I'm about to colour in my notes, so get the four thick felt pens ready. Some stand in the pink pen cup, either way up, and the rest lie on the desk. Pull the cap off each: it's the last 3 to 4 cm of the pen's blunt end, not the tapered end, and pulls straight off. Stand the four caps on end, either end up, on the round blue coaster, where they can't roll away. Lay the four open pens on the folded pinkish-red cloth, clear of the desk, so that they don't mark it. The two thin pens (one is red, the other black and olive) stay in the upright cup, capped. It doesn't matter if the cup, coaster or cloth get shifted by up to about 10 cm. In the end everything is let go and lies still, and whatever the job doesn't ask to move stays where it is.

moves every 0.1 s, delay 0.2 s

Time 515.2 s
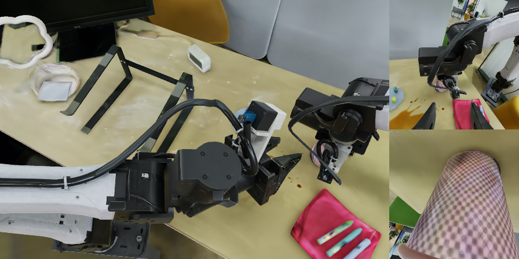C561 R591651329539584538416516552024 L541602297585521548553470421041

R500499500501500500487
R500498500501500500487
R500498500501500500487
R500493501 L501501501
R500487502 L503502502
R499480504 L505503503
R498473506 L506505504
R496466511503500503490 L507505505501501500500
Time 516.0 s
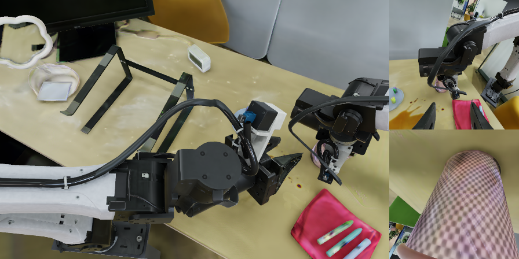C561 R592651328541583537417518552014 L541601297585521548553470421041

R496462514503500504490 L508505504
R500458518502501506490 L509507506
R503455521501502508490 L509509508
R507455522498504514490 L511509509501501501500
R510456521496506519490 L512507510502501499500
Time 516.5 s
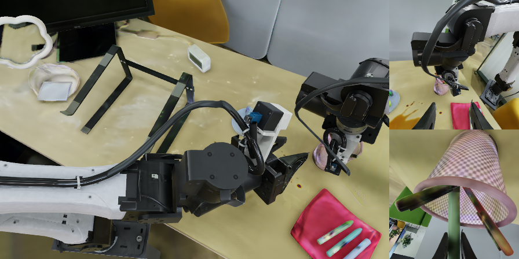C561 R593639332541584535417518553014 L544603298585520548552469421041

R510460515493507522490 L514507510
R508464509492506523490 L514510510
R498472501491506524490 L514510510502501501500
R491476496490506525490 L514504510
R485481491490507526490 L512502509
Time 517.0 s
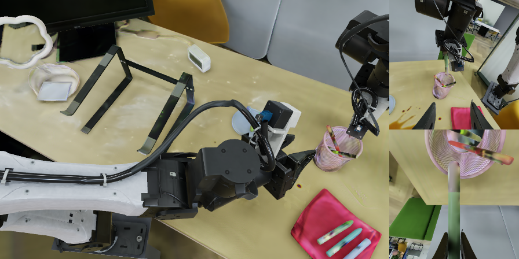C561 R600626338523595521423504563014 L550606301586518549552468420041

R482484490490508527490 L511501509
R481486488490508526490 L511496508502501499500
R481485487491509527490 L511493508502501498500
R479484485491510527490 L511491508502501498500
R480487483489511526490 L511490508502501498500
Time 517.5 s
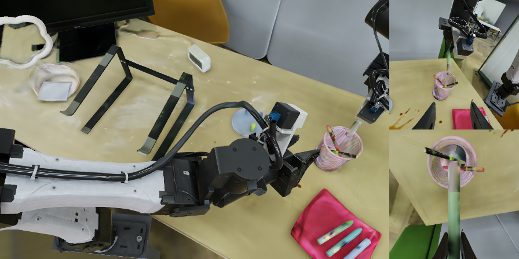C561 R597623335499600507429494570014 L552610303585519548552469420041

R478491482488511526490 L510488508502501497500
R476495481487511525490 L510488507502501497500
R475493479487511525490 L509488507502501498500
R473491478487511526490 L509488507
R471489477486512526490 L509488507502501498500
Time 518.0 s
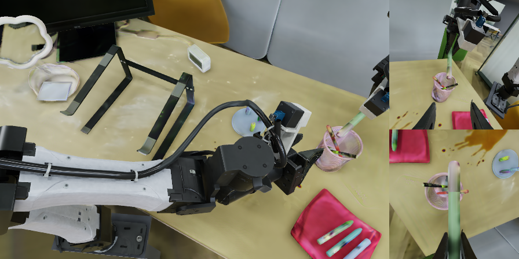C561 R591622329472596497441485579014 L555611304586519548551469420041

R470488476485512525490 L508489507
R477488481488509519490 L507489506
R478487483489507516490 L507488506502500498500
R478487485491506514490 L507487506502500498500
R479488485491506513490 L507488506502500498500
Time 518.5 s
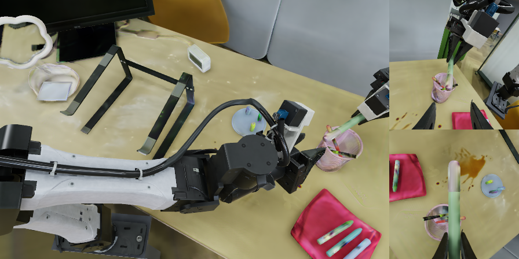C561 R583621323449586492455482587014 L556611304586519548551469420041

R481489484491505511490 L506489506502500498500
R483489485492503510490 L504492505
R485490487494502508490 L504493504
R485490489494502508490 L504493504
R486490489495502507490 L504495503
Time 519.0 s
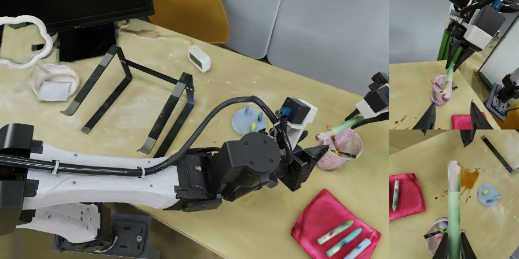C561 R578620320440579490462482591014 L557609305586518548551469420041

R487490489495502506490 L502497502
R490491490496501505490 L502499501
R492492493496500504490 L502499501
R493493494497500504490 L502499501
R494494495497500504490
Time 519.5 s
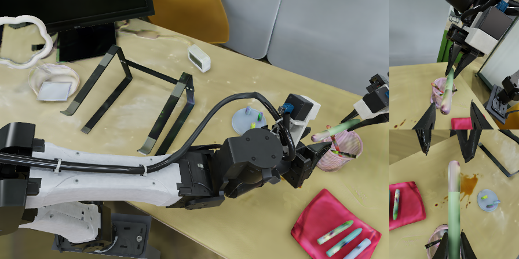C561 R576618318437577490465483592014 L558608306586517548551470419041

R494494495497500503490 L501499501
R494493495497499503490
R495494496498499503490
R496495497
R498496499
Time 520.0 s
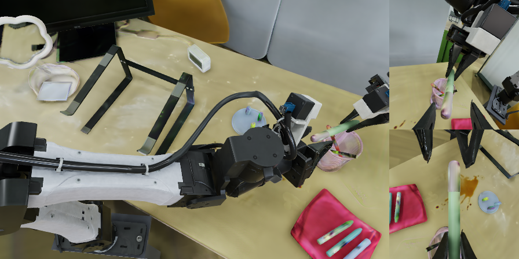C561 R575618317435575488465485592014 L558608306586517548551470419041

R499497500
R500497501
R500498501
R500498501
R500498502
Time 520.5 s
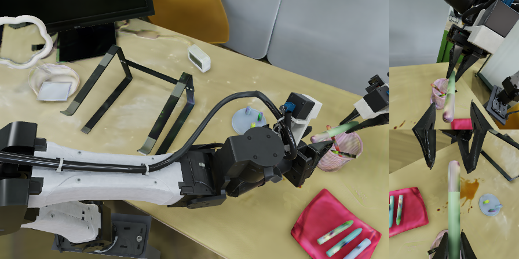C561 R574618316435575487465485592014 L558608306586517548551470419041

R500498502
R500498502
hold
hold
hold
hold
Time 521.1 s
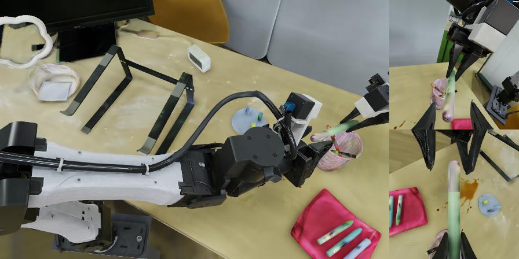C561 R574617317434574487465485592014 L558608306586517548551470419041

L500503501500500498500
L500506503500501497500
L499511502
L498518501
L498520499499501503500
L497519499499501503500
L496519499499501504500
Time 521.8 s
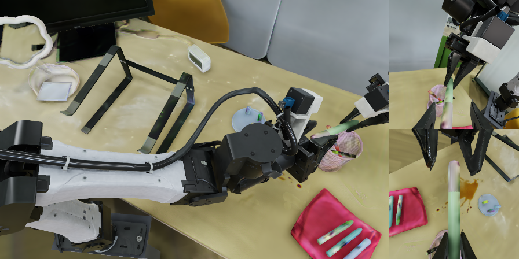C561 R574617317434574487465485592014 L560605308587510548548467419041

L495519499499500504500
L495518499499500504500
L495518498499500504500
L496514499499500504500
L498508499
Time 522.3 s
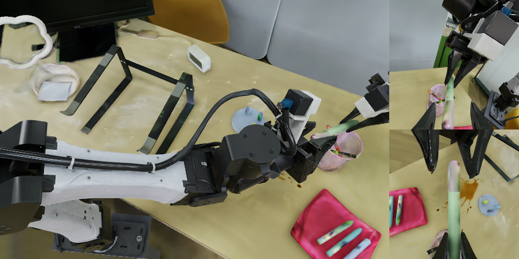C561 R574617317434574487465485592014 L559608308587511547548467419041

L499504499
L499504499
L499503499
hold
hold
